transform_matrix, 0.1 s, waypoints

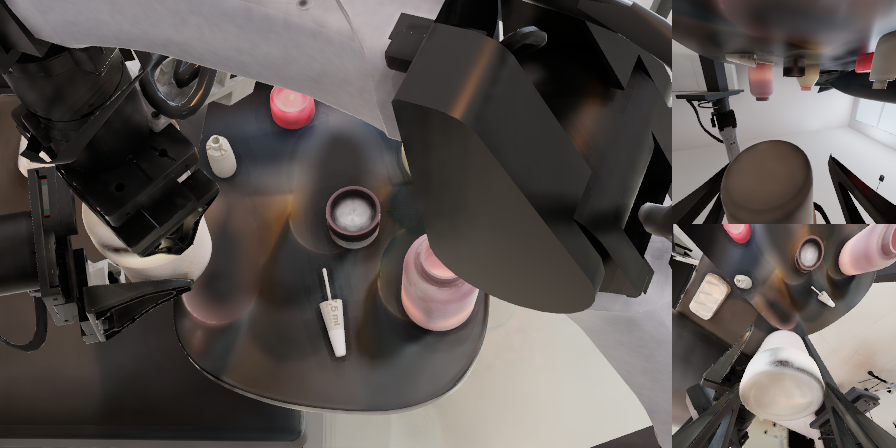R 292 73 797, -3 -1 -100, -90 -43 3, 80. L 299 68 731, -9 -98 -15, 100 -9 0, 91. Camera -5 9 1328, 40 -9 -91, -32 -95 -5
right matrix: 0.427 -0.904 -0.032 0.292 -0.904 -0.427 -0.009 0.073 -0.006 0.033 -0.999 0.797; gripper: 0.080
left matrix: 0.012 0.996 -0.091 0.299 0.146 -0.092 -0.985 0.068 -0.989 -0.002 -0.147 0.731; gripper: 0.091

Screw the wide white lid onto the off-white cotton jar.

right matrix: 0.463 -0.886 -0.003 0.298 -0.886 -0.463 -0.008 0.073 0.005 0.006 -1.000 0.795; gripper: 0.073
left matrix: -0.010 0.992 -0.124 0.294 0.178 -0.120 -0.977 0.068 -0.984 -0.032 -0.176 0.722; gripper: 0.092
